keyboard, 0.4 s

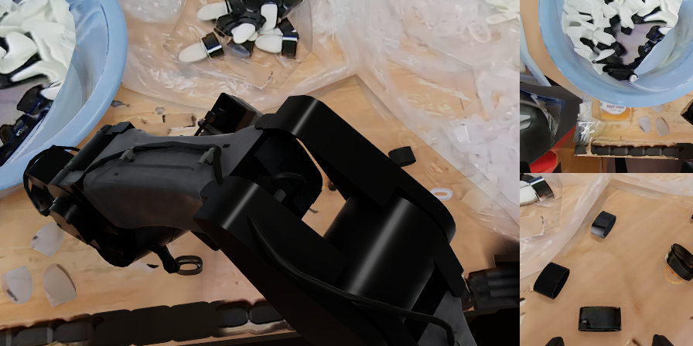R 6 662 338, 57 54 62, 75 -5 -65, 55. L -307 389 239, -7 90 44, 99 1 14, 92. Camera 699, 4 89 45, 100 -4 0

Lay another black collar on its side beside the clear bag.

-
